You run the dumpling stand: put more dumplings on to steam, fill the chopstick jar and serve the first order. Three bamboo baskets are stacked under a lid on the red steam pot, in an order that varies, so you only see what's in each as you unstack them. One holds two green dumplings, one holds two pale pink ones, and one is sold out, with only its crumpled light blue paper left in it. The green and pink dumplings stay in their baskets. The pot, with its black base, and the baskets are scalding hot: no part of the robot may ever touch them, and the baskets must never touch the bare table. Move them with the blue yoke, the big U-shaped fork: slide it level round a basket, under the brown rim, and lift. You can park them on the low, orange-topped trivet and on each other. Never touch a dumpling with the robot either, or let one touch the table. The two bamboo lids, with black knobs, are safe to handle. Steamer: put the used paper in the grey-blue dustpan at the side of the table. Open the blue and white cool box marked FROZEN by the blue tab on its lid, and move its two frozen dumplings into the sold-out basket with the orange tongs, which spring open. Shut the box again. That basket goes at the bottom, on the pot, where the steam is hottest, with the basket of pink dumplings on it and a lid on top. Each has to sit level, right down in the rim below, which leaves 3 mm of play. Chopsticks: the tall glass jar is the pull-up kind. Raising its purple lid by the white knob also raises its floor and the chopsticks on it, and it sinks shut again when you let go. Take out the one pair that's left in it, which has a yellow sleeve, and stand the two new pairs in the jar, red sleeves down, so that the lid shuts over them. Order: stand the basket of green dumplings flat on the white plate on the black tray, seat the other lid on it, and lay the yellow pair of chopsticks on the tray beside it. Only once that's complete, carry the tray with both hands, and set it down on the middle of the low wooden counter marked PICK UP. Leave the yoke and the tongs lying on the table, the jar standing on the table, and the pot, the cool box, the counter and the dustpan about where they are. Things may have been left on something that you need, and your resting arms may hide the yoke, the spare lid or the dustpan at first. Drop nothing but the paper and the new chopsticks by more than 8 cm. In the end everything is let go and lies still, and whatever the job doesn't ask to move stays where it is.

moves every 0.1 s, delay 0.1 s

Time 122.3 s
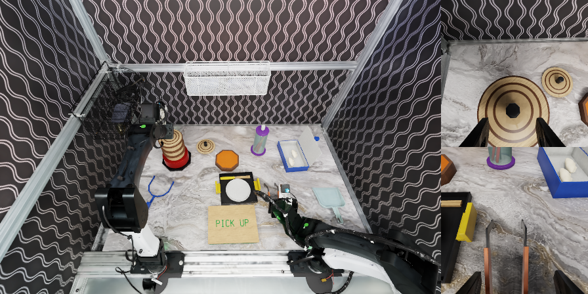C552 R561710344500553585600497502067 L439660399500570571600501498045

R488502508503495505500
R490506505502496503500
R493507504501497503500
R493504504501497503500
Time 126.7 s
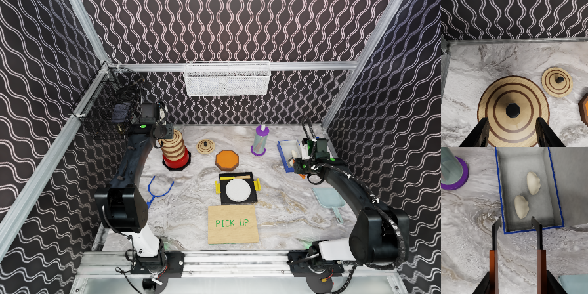C552 R587691373501584554600501497045 L439660399500570571600501498045

R507495505490499500500
R505496503491499501500
R504497503492499501500
R504497504493499501500
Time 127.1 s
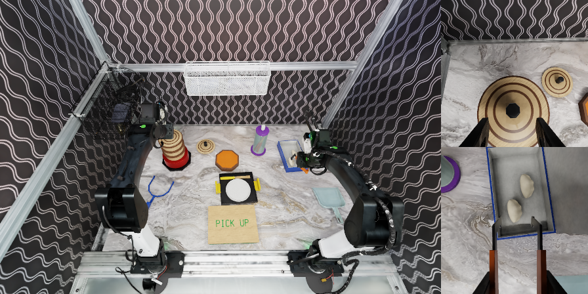C552 R590689377501588547600501497045 L439660399500570571600501498045

R503497504494499500500
R503496504494499500500
R503496505494500500500
R502496503495500501500
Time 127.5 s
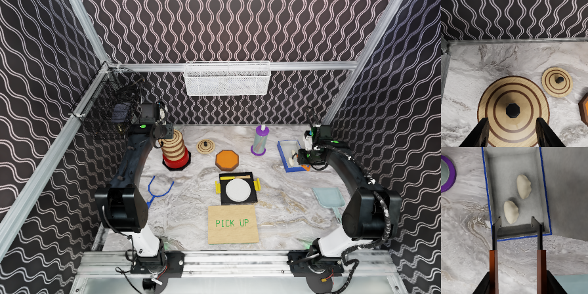C552 R592689379501590543600500497045 L439660399500570571600501498045

R501498501496500501500
hold
hold
R499498500
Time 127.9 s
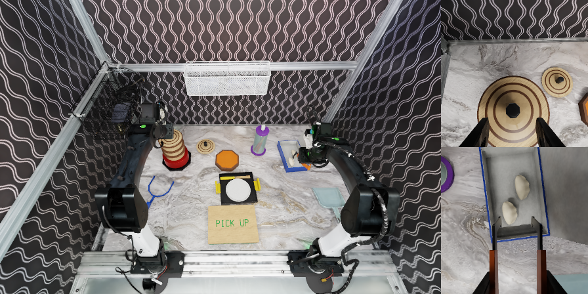C552 R592688380501591542600500497045 L439660399500570571600501498045

R499498501
R499498501
hold
hold
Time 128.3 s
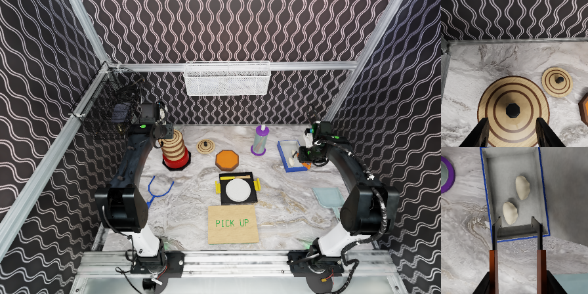C552 R592688380501591541600501497045 L439660399500570571600501498045

hold
hold
hold
hold
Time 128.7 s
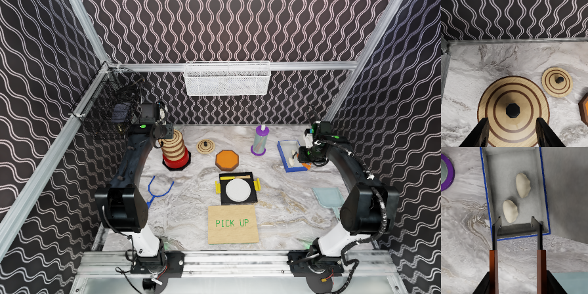C552 R592688380501592540600501497045 L439660399500570571600501498045

L500505505
L500510510
L500516513
L500520513
L500517510
L500518506
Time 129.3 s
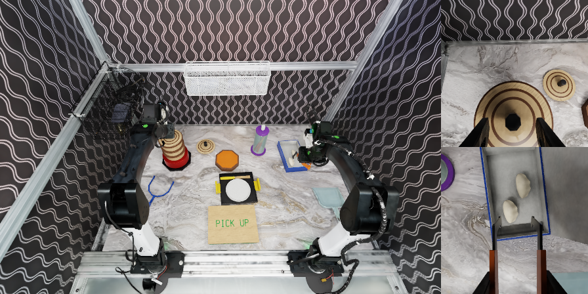C552 R592688380501592540600501497045 L439663402500570572600501498045

L500519503
L500521501
L500520500
L500516500
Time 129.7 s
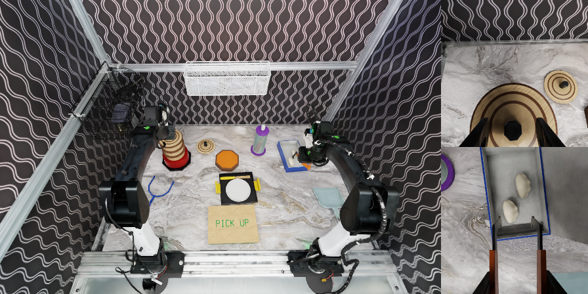C552 R592688380501592540600501497045 L439666404500569572600501498045

L500515500
L500516500
L500517499
L500515499
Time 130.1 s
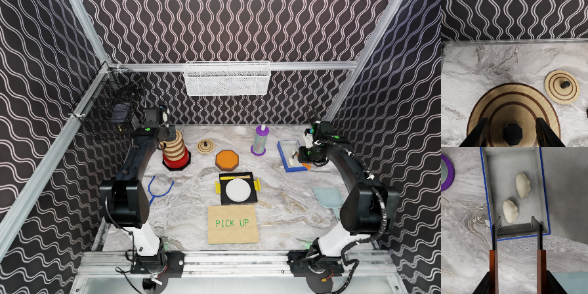C552 R592688380501592540600501497045 L439669404500569573600501498045

L500511499
L500510499
L500510498
L500511498
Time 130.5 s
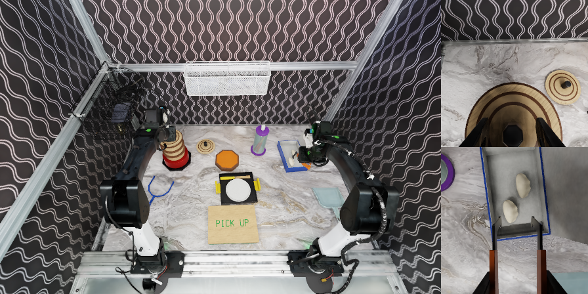C552 R592688380501592540600501497045 L439669404500569573600501498045

L500509498
L500506499
L500503500
hold
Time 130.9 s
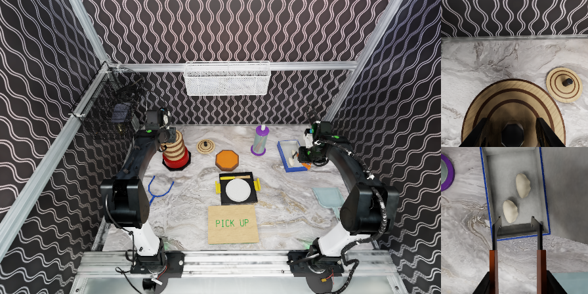C552 R592688380501592540600501497045 L439672404500570572600501498045

hold
L500501500500500500466
L500500500500500500466
L500500500500500500482
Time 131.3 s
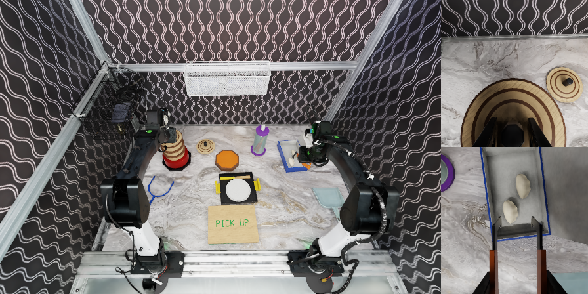C552 R592688380501592540600501497045 L439672404500570572600501498023

L500500500500500500494
L500500500500500500494
L500500500500500500494
L500500500500500500504
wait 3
L500491498499500500500
L500482497497500500500
L503464492498499500500
L505448489500498500490
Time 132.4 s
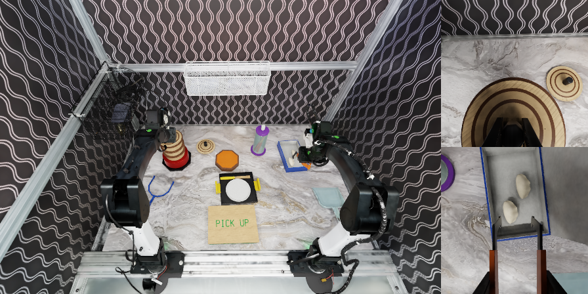C552 R592688380501592540600501497045 L439671403500571570600501498018

L506445471501496500490
L505449455501495500504
L500464443500494500500
L493472441501494500500
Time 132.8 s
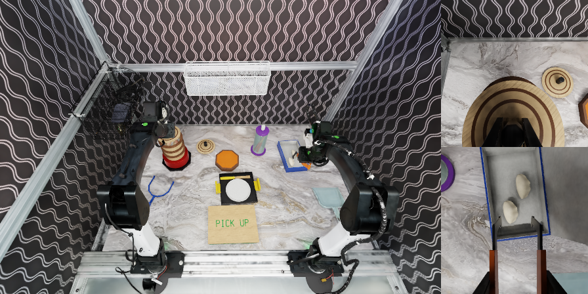C552 R592688380501592540600501497045 L440659398499571570600501501018

L488485446501493500490
L484501454500494500490
L480509459500494500504
L478510463501494500500
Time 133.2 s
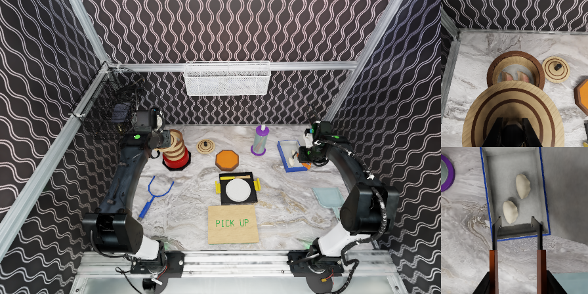C552 R592688380501592540600501497045 L437657382495572570600501506018

L477507469503495500500
L478506473506496500490
L479507476506497500490
L480512479505498501504
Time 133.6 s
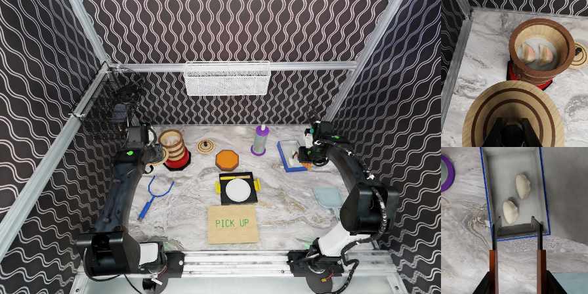C552 R592688380501592540600501497045 L429665370489574567599501514018

L480513483506499501500
L480514485506500501500
L479516488506500501490
L478515492507501501490
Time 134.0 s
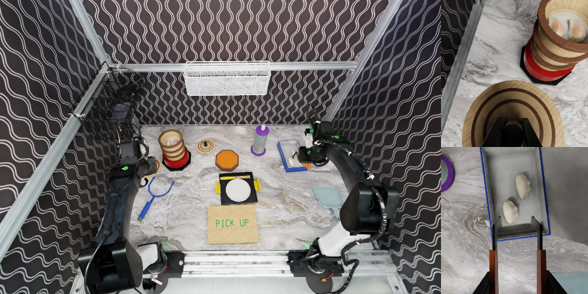C552 R592688380501592540600501497045 L421675362486574565598501519018

L480514495507501501504
L479515499507501501500
L480515503507501502500
L479515505508501502490
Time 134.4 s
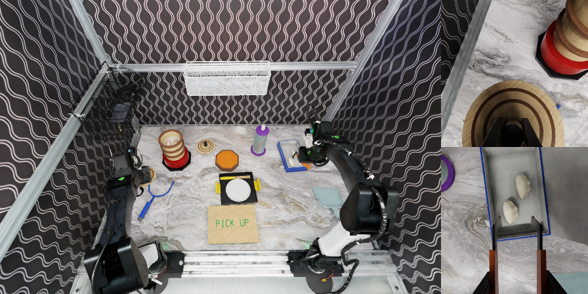C552 R592688380501592540600501497045 L413685358484575565597501523018

L479518511507501502490
L478521516506501502504
L479519519506501502500
L479517526507500502500
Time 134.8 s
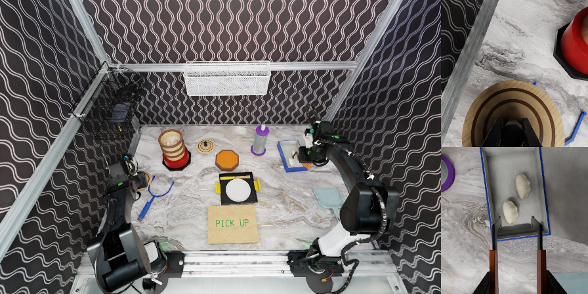C552 R592688380501592540600501497045 L405695359482574564596501527018

L479513533507500503490
L481510536507500503490
L483505541507499503504
L482495549509498504500
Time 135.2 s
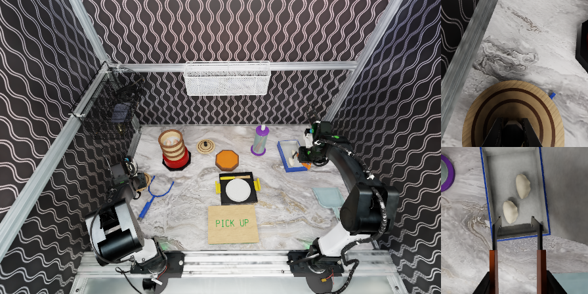C552 R592688380501592540600501497045 L400707364482576563596500528018

L482488553510497504500
L486484556510497504490
L490484556508497503490
L492484553507497503504
